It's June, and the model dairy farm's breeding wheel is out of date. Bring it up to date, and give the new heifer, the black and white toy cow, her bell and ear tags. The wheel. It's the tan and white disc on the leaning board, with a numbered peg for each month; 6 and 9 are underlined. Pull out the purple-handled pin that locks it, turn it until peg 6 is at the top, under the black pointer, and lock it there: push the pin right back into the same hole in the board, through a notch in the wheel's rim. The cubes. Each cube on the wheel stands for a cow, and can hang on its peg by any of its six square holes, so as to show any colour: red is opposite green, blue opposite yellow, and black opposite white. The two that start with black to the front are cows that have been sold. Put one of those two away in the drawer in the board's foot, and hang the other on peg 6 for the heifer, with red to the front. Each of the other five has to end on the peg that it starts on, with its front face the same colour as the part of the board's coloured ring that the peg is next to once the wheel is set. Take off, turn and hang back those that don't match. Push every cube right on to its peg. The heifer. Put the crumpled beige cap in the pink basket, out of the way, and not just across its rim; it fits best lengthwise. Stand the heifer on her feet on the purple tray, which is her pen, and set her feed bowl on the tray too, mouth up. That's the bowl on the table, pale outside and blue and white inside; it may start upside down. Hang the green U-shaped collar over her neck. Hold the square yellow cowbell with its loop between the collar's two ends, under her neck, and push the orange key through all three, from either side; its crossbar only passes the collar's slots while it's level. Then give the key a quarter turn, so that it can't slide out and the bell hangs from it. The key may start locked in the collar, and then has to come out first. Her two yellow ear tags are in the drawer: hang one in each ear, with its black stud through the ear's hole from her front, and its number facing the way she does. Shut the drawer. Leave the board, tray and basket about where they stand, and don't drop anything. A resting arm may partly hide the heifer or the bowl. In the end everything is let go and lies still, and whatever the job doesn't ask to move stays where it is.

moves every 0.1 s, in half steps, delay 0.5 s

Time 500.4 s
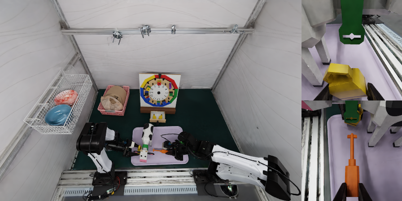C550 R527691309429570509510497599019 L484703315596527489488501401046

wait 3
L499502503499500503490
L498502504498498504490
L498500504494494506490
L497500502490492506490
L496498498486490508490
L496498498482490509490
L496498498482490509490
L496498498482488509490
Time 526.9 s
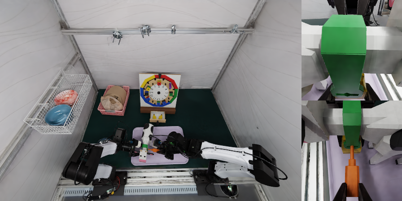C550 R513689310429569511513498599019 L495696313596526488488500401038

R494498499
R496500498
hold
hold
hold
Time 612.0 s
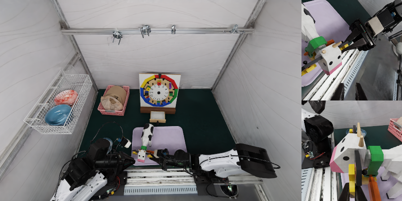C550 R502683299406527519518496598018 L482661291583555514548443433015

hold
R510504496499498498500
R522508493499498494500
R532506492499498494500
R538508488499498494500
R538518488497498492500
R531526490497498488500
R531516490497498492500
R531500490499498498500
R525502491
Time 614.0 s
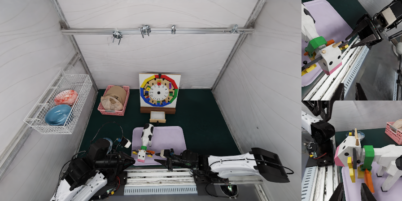C550 R509679298405526519518496598027 L482661291583555514548443433015

hold
hold
hold
L500486500499500503520
L497472499499500503520
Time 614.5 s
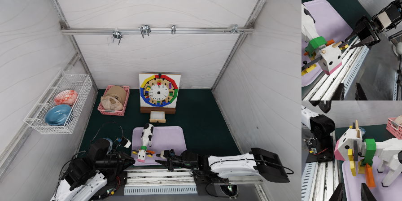C550 R510681297406527518518496598027 L482661291583555514548443433015

L500440523508496505512
L504422547511490507500
L509434601527478509500
L514454642540468511500
L513484676548458512500
L516490691552452512500
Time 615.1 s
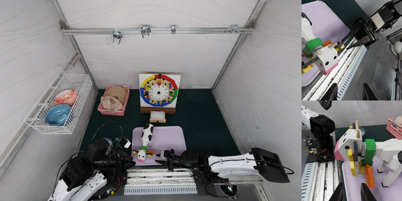C550 R510681297406527518518496598027 L482657290583553513547444432034

L514498699552448512500
L510502701551446510500
L508498698550444509500
L508494693552444508500
L506490687551444506500
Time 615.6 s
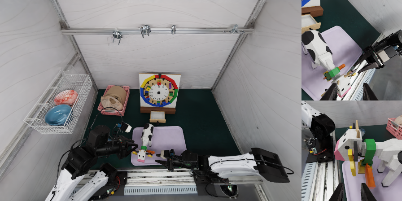C550 R510681297406527518518496598027 L484646309577553535560457433034

L504488684550442504500
L499492680547442504500
L498490674545442505500
L496494670543440504500
L497490669543440504500
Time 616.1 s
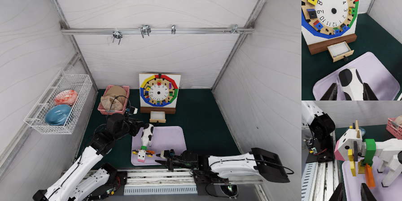C550 R510681297406527518518496598027 L488650344557548567581477447034

L498486662540444503500
L496490651537448503500
L497500613525462503500
L500512575515476505500
L496506538508486505500
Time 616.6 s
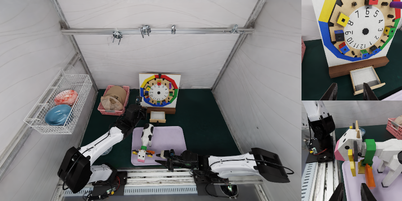C550 R510681297406527518518496598027 L492660380526538589597493475034

L492498521507490503500
L490498511505492504500
L492502510504494502500
L491506508502494503500
L491506508502494503500
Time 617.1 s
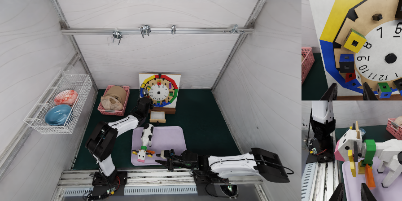C550 R510681297405527518518496598027 L495663399509528596600497492034

L494506506
L496504505
L498500504
hold
hold
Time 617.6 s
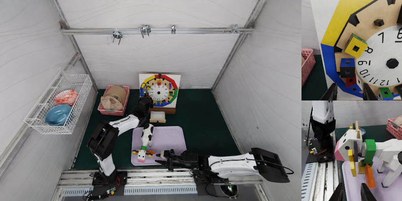C550 R510681297405527518518496598027 L494662401506526596600497494034

hold
hold
hold
L500504504
L500506512
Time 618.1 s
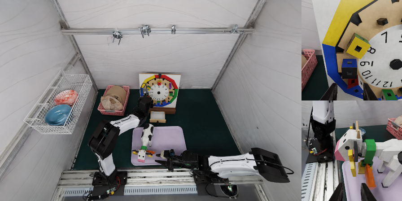C550 R510681297405527518518496598027 L494663401505526597600498496034

L500508523
L500510531
L498506527
L499506522
L500504519
L500504519
L500506519
L501504513
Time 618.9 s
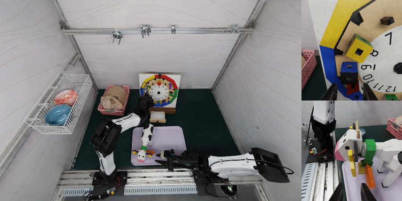C550 R510681297405527518518496598027 L494665405503526597600499497034

L501504513
L501504516
L500502512
L500502507
hold
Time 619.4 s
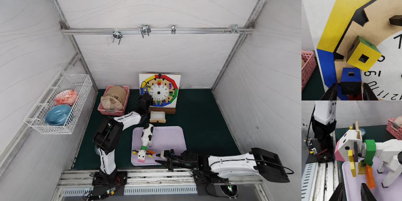C550 R510681297405527518518496598027 L494666409503526597600499497034

hold
hold
hold
hold
hold
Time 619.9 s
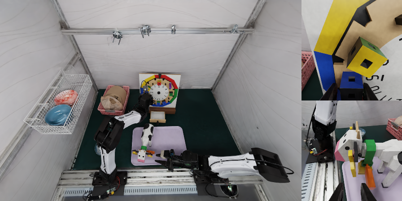C550 R510681297405527518518496598027 L493666410503526597600498497034

hold
hold
L500500500500500500483
L500500500500498500483
L498500501500498500490
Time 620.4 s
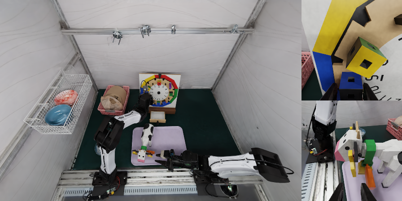C550 R510681297405527518518496598027 L494666411504526596600498496034

L498500501500498500492
L497500499500498500492
L497500499500498500492
hold
hold
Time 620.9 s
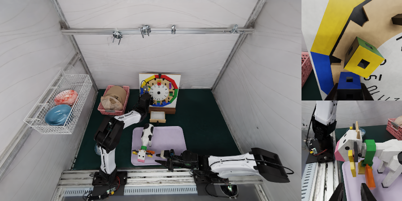C550 R510681297405527518518496598027 L494666411505526596600498495026

L499500494
L500498488
L500498469498500504490
L499498453496500505490
L503506430488512515490
L505516414479522527490
L517536400465544546490
L528554390453562560490
L534558384446576569490
L535558379444582573490
L533556387446584572490
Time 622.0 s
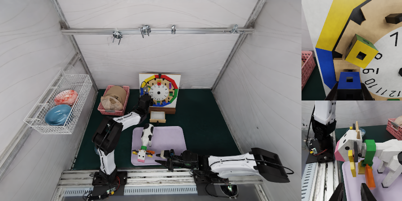C550 R510681297405527518518496598027 L494665406505527596600500494026

L534546396448586568490
L528556421450586564490
L525578442450584564490
L521614458446582569490
L513640464441580572490
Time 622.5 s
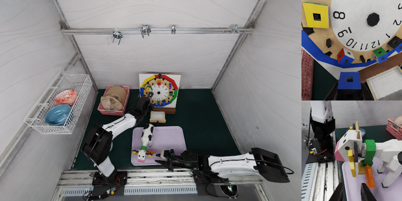C550 R510681297405527518518496598027 L497671390521554581587528459026

L507634470443574567490
L506614475448568561490
L512578485463548539490
L517550494476530522490
L510526482483516511490
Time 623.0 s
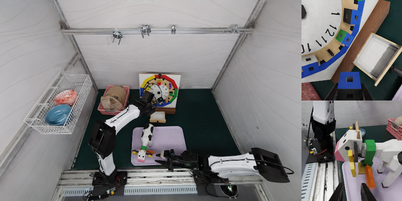C550 R510681297405527518518496598027 L506682385524584549538539416026

L504514476487510506490
L498512471487506506490
L498512471488504503490
L499510475489504502490
L499512475489504502490
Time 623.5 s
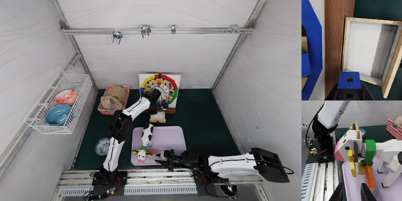C550 R510681297405527518518496598027 L510696390513594531507530405026

L500510477489504502490
L500510481491502501490
L503506486493502500490
L504506491
L504504495
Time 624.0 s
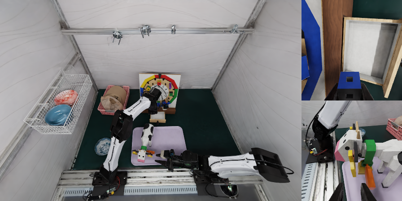C550 R510681297405527518518496598027 L509696390512595529505528404026

hold
hold
hold
hold
L503508505502500499490
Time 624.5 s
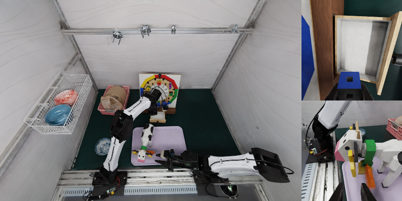C550 R510681297405527518518496598027 L509697387512596525504525403026

L505512508503500498490
L510524513
L513536513505500497490
L511534510
L507536507501500497490
L508528509
L507524507
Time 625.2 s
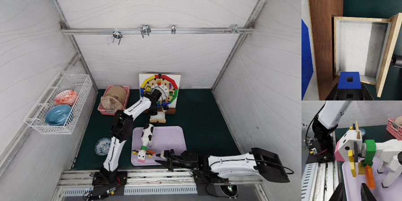C550 R510681297405527518518496598027 L510698388512596525504525403026

L503522505
L503520505
L501520506500500500490
L501522506
L500518504
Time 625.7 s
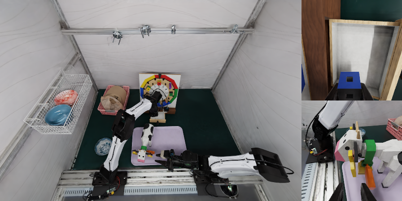C550 R510681297405527518518496598027 L511704388513596525503525403026

L500514504
L500508504
L499508503
L498506501
hold
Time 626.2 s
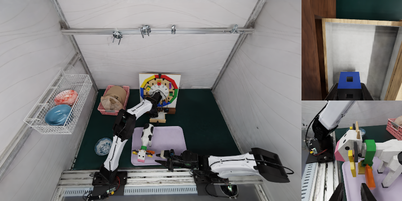C550 R510681297405527518518496598027 L511708388513596524503524403026

hold
L499502503500500500514
L499502503500500500509
L499502503500500500506
hold
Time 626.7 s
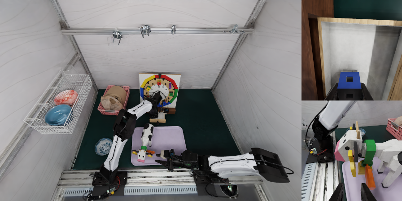C550 R510681297405527518518496598027 L511709388513596524503524403026

hold
hold
hold
L496494493
L493486488497500502500
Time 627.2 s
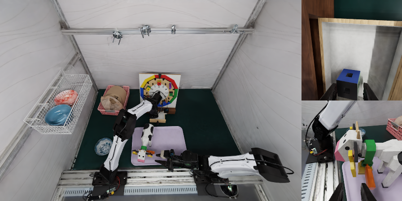C550 R510681297405527518518496598027 L511709389513596524503524403035

L487462480
L483438473495500503500
L487420480500500500500
L494400490507500496500
L500404500510500494500
L502420503512500493500
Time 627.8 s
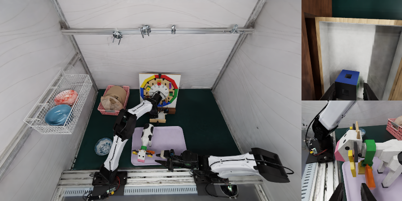C550 R510681297405527518518496598027 L511710388512597523503523403035

L501440502508500495500
L500452500507500496500
L499454498505500497500
L500454500507500496500
L501456502507500496500
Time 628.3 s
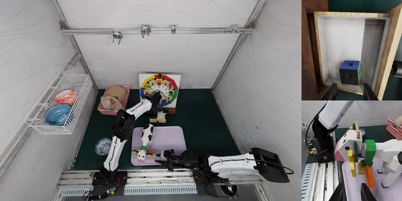C550 R510681297405527518518496598027 L510704386511597521503521402035

L502464503507500496500
L502482503
hold
L500508500
L500508500
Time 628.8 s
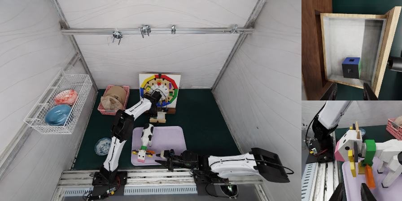C550 R510681297405527518518496598027 L509701385511597522503522402035

L500508500
L500508500
L500506500
L500506500
L500506500
L500506500
L500506500
L494494490495500503465
L486482478492500505465
L482444471493498507486
L477414467497498507500
L495404484514496503500
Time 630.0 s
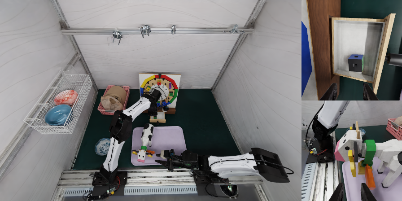C550 R510681297405527518518496598027 L509697385513596525503525403035

L509408499528494504500
L537452514545492505500
L562494527559488503500
L572544517563486503500
L574566505565484502500
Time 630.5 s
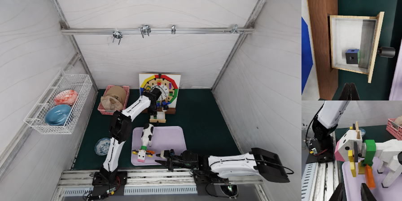C550 R510681297405527518518496598027 L508689383511597523502522403000

L562568490563484498500
L552556482562484494500
L528542478545490496500
L509534473525494499500
L500508493515492498500
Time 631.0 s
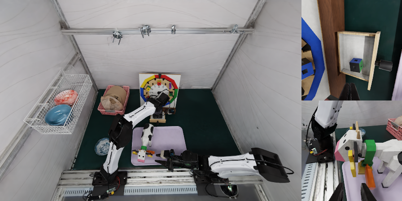C550 R510681297405527518518496598027 L518692379506590543498543410000

L494492509514490496500
L492486514511490495500
L493490511510490496500
L491492508508492497500
L491492508508492497500
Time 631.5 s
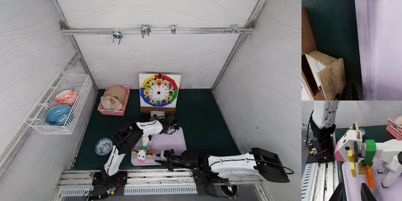C550 R510681297405527518518496598027 L526710367502580559491559420000

L492494505505494497500
L493494504503496498500
L498490504
L500490504
L499490503
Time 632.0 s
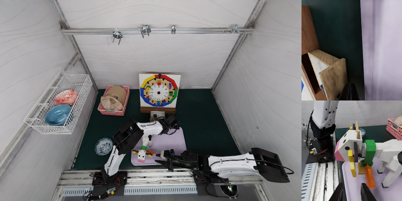C550 R510681297405527518518496598027 L526710369502578562494562422000

L501494502
hold
hold
hold
hold
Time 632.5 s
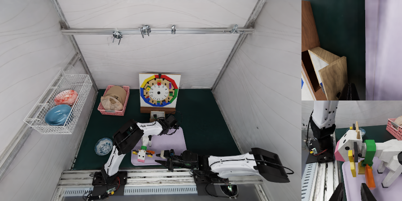C550 R510681297405527518518496598027 L526709369501577563495563423000

L498502508
L497502514
L499500532498502501500
L503500546
L507502557498506504500
L508514559494508506500
L505530553492508510500
L503534554492506510500
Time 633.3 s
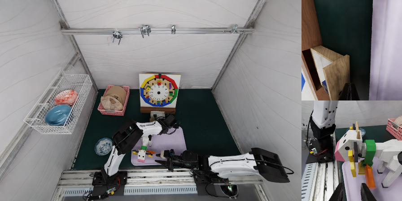C550 R510681297405527518518496598027 L524709371501577564497564423000

L503532550494506509500
L502532544493506507500
L500532531493506507500
L500532526493506507500
L500532523493504507500
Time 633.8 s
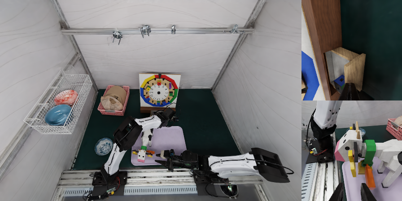C550 R510681297405527518518496598027 L525704382502576565498565424000

L504536521493504507500
L503536520494504506500
L502536518494504506500
L502536515494504506500
L503534517494504506500
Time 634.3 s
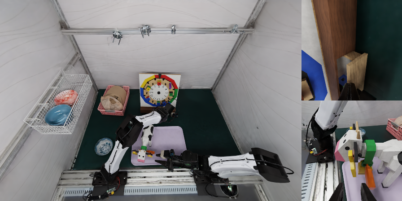C550 R510681297405527518518496598027 L525704390502576565498565424000

L502534515493504504500
L504534510493504504500
L503534505493504504500
L502534503494504506500
L502534503494504506500
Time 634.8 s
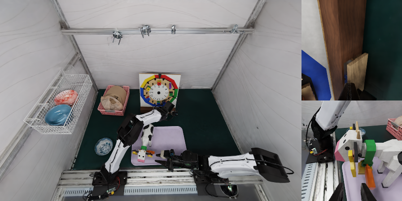C550 R510681297405527518518496598027 L525704393502575566498566425000

L502534503494504506500
L503534501494504506500
L502532499495502503500
L500532500
L500532500
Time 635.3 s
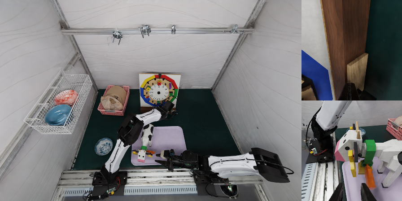C550 R510681297405527518518496598027 L526704395502576566499566424000

L500532500
L500532500
L500532500
L500532500
L500532500
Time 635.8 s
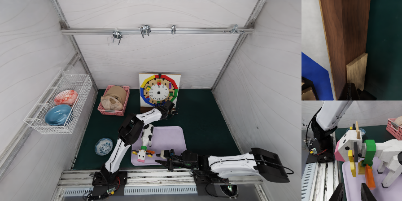C550 R510681297405527518518496598027 L526704395501576565497565424000

L500532500
L503530493
L506528487500500500500
L507520470502502499500
L507512451503502498500
L504476439507506493500
L499440430507510493500
L497392431515514490500
L504336450526514481500
L506300461535514476500
L505294464536514475500
L500310458535514476500
L493330455532512480500
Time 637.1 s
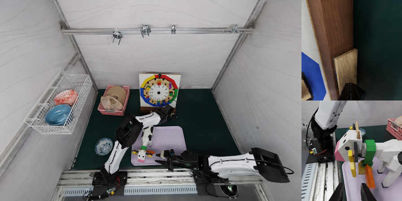C550 R510681297405527518518496598027 L524703386503574567495567426000

L476358451524500478500
L460378447516490473500
L421430438500468467500
L386478427487450461500
L361522417475438459500
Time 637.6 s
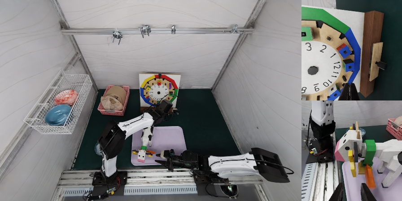C550 R510681297405527518518496598027 L524670381518559579500580440000

L352544414469432458500
L352550411466432457500
L349552410466430457500
L348552411465430458500
L351552409466432460500
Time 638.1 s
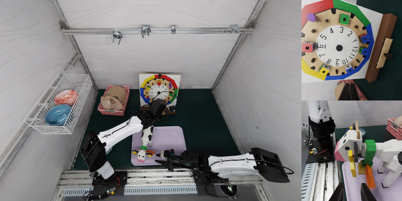C550 R510681297405527518518496598027 L510655370515554583524579444000

L356556406464434461500
L361560403461438461500
L366560400459434464500
L371560396458432470500
L389552395451426481500
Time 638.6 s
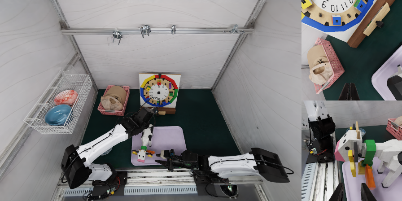C550 R510681297405527518518496598027 L483664356497569573563557448000

L400548393443420491500
L421536401438418499500
L436520408440418502500
L450522428449426501500
L457530439456432502500
